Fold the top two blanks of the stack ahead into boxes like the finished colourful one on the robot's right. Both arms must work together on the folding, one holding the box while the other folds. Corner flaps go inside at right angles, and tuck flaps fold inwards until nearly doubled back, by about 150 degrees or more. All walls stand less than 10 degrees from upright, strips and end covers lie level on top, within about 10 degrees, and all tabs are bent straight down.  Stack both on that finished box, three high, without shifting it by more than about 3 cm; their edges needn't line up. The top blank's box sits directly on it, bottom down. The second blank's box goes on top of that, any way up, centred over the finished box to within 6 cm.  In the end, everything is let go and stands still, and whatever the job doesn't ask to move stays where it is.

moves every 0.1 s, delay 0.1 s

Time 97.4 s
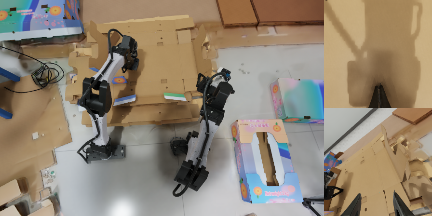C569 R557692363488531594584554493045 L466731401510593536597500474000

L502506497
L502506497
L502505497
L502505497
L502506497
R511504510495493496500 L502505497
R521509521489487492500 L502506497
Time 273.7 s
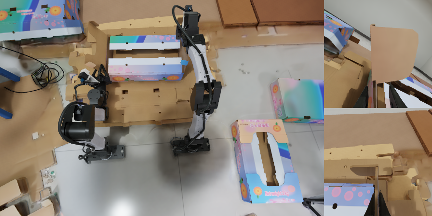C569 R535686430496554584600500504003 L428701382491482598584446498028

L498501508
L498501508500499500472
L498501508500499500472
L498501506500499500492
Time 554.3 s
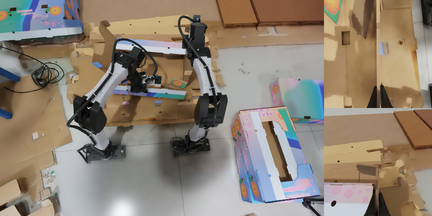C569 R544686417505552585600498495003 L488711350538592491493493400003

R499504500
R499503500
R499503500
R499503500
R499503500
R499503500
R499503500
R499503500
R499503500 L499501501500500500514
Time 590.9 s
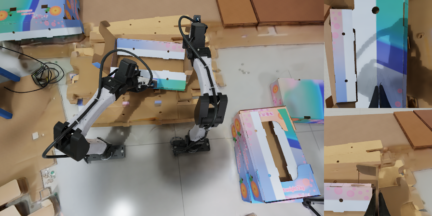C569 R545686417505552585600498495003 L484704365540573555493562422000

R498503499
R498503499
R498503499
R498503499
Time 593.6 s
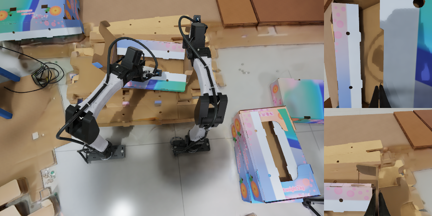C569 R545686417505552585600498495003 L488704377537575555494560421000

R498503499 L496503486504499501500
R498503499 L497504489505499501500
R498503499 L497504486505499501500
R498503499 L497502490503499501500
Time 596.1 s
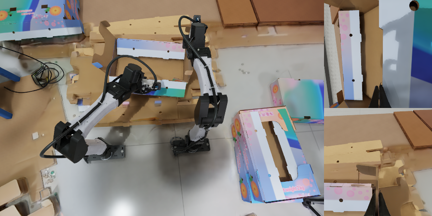C569 R545686417505552585600498495003 L487705366537567565494571430001

R498503499 L506469534502501499530
R498503499 L507468539503501498522
R498503499 L508476534502502499533
R498503499 L508481531502503499523
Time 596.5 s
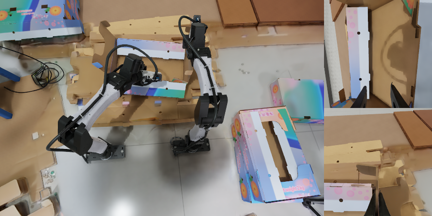C569 R545686417505552585600498495003 L487698375535567565495571429038

R498503499 L508486532503503500533
R498503499 L507488534503502500523
R498503499 L506497540504499503519
R498503499 L505504544506496505509
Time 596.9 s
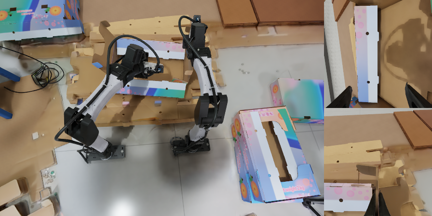C569 R545686417505552585600498495003 L489695384534567566495571430079

R498503499 L503505537506496505505
R498503499 L500508538507494506500
R498503499 L500506542509492507500
R498503499 L500504537508493506500
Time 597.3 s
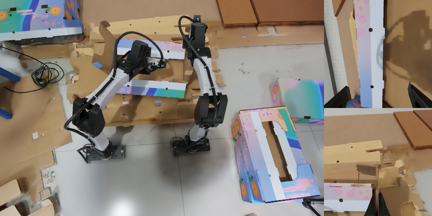C569 R545686417505552585600498495003 L491700394528566570495574432085

R498503499 L500511534508493507506
R498503499 L502511533510494506506
R498503499 L502512532510494506500
R498503499 L500511521506496505500
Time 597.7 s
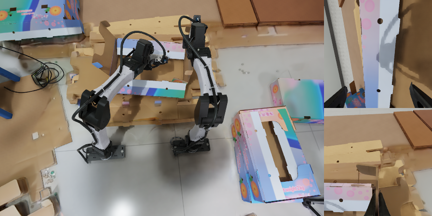C569 R545686417505552585600498495003 L490704405519561577497579439090

R498503499 L501513515505498505500
R498503499 L503512513506499504500
R498503499 L504520510504499504500
R498503499 L504527507502499505500
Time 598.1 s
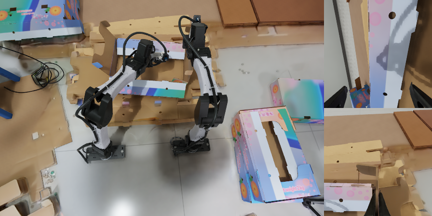C569 R545686417505552585600498495003 L490704410515554583499584446090

R498503499 L503525506501500505500
R498503499 L503521506501500504500
R498503499 L503518507502500504500
R498503499 L503518507502500503500
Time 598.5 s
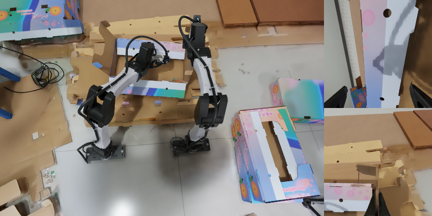C569 R545686417505552585600498495003 L491708411513551585498586448090

R498503499 L503519505501500504500
R498503499 L503518503500500504500
R498503499 L503514502499501504500
R498503499 L503512502499501503500
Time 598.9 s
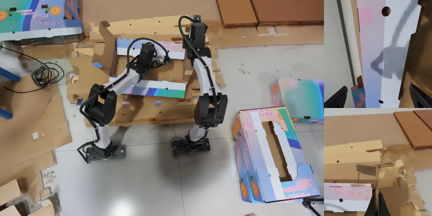C569 R545686417505552585600498495003 L491711412511550586498587450090

R498503499 L502511503499501503500
R498503499 L502511503
R498503499 L503511503
R498503499 L503509502
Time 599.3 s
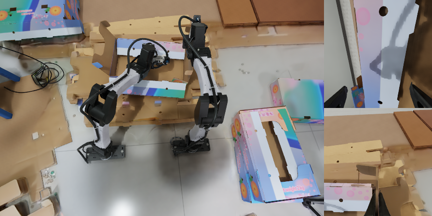C569 R545686417505552585600498495003 L491712412511550586497586450090

R498503499 L502503502
R498503499 L502498501
R498503499 L501497501
R498503499 L501498501
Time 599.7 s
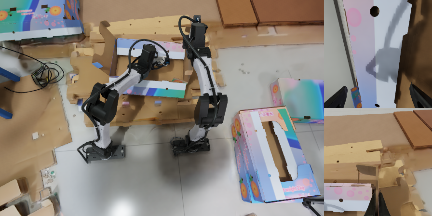C569 R545686417505552585600498495003 L491714413511551585495586449090

R498503499 L501498501
R498503499 L500498501
R498503499 L500498501
R498503499
R498503499
R498503499 L500498501
R498503499
R498503499 L500501503
R498503499 L500503505
R498503499 L500505507
R498503499 L500505508
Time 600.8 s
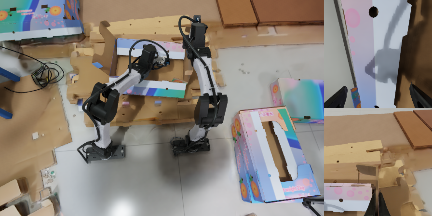C569 R545686417505552585600498495003 L492715413511551585495586449090

R498503499 L501503511
R498503499 L502502513
R498503499 L502503514
R498503499 L500503515
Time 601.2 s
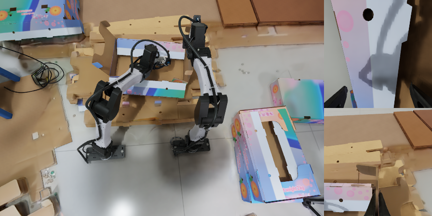C569 R545686417505552585600498495003 L493718416511551585494586449090

R498503499 L498498513
R498503499 L496493512502500499500
R498503499 L495489507
R498503499 L496489502502500499500
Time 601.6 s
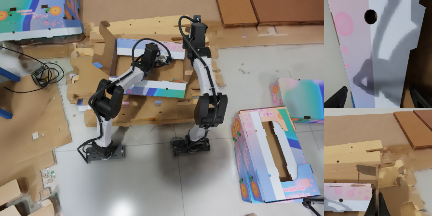C569 R545686417505552585600498495003 L494718419511550586494586450090

R498503499 L496488499503500499500
R498503499 L496486498503500499500
R498503499 L495485495503500499500
R498503499 L495483492503501499500
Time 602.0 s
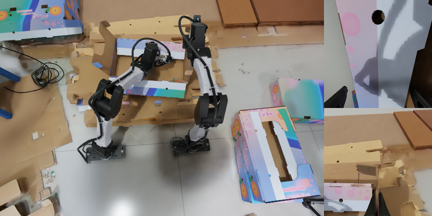C569 R545686417505552585600498495003 L494717420511548587495587452090

R498503499 L495480490504501499500
R498503499 L495475488505501499500
R498503499 L495470489505500499500
R498503499 L494469489505500499500
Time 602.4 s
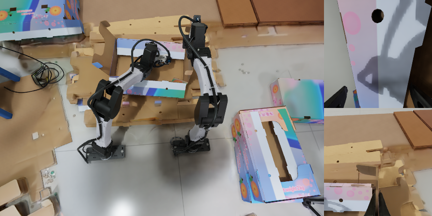C569 R545686417505552585600498495003 L494716419511547588494588454090

R498503499 L494471490505499499500
R498503499 L495472489505500499500
R498503499 L495471490505500499500
R498503499 L494470491506500499500
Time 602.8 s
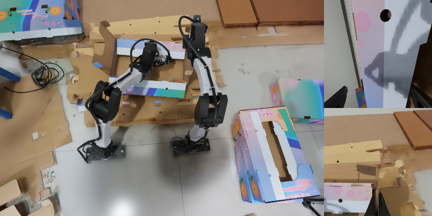C569 R545686417505552585600498495003 L494713417511545589494589455090

R498503499 L495469491506499498500
R498503499 L495470491505499498500
R498503499 L495471492505499499500
R498503499 L495473492504500499500
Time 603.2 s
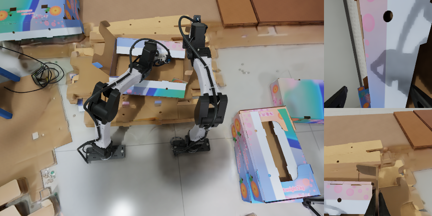C569 R545686417505552585600498495003 L494709417511543590494590458090

R498503499 L495474493504500499500
R498503499 L495474493504500498500
R498503499 L495475493504500498500
R498503499 L495476493503500498500
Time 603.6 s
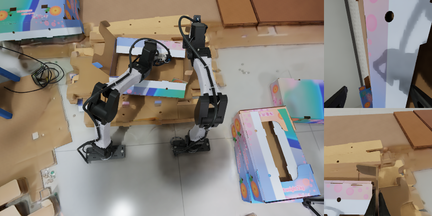C569 R545686417505552585600498495003 L494708416511542590494591459090

R498503499 L495478493503500499500
R498503499 L495478494503500499500
R498503499 L495479494503500499500
R498503499 L495479494503500498500
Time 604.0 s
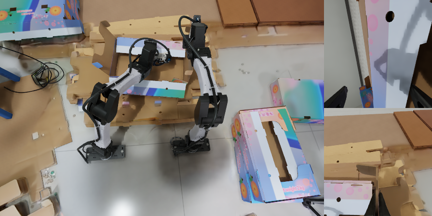C569 R545686417505552585600498495003 L493707416512541590494591459090

R498503499 L496482495503499498500
R498503499 L497491496
R498503499 L498502498
R498503499 L499507499
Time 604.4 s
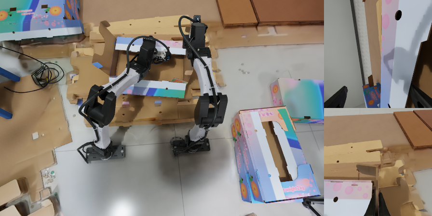C569 R545686417505552585600498495003 L493700415512538592496593463090

R498503499 L500506500
R498503499 L500504500
R498503499 L500504500
R498503499 L501503500
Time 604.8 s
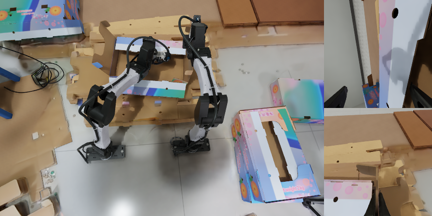C569 R545686417505552585600498495003 L492701415511538592496592462090

R498503499 L501502501
R498503499
R498503499
R498503499
R497503499
R498503499
R498503499
R498503499
R498503499 L501502500
R498503499 L501502500
R498503499 L500503499
R498503499 L500504499
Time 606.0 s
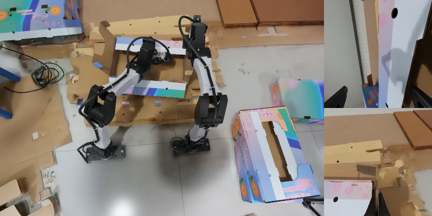C569 R545686417505552585600498495003 L492701415511538592496592462090

R498503499 L500507505
R497503499 L501511511
R498503499 L501511511
R498503499 L502509513
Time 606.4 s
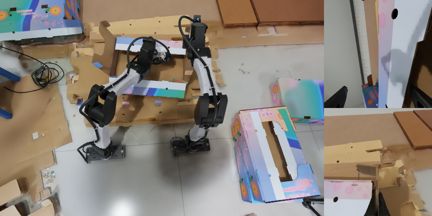C569 R545686417505552585600498495003 L493703415511539592496592462090

R498503499 L503501514
R498503499 L503497515
R498503499 L501499514
R498503499 L499500510501501500488
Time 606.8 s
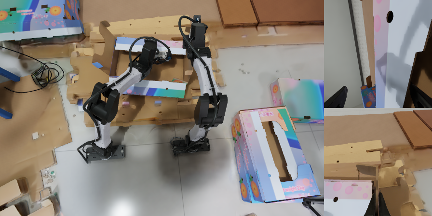C569 R545686417505552585600498495003 L494705418511539591496592461090

R498503499 L498499507502501500488
R498503499 L497497505504501500481
R497503499 L496500503503501501486
R498503499 L495506500502501502480
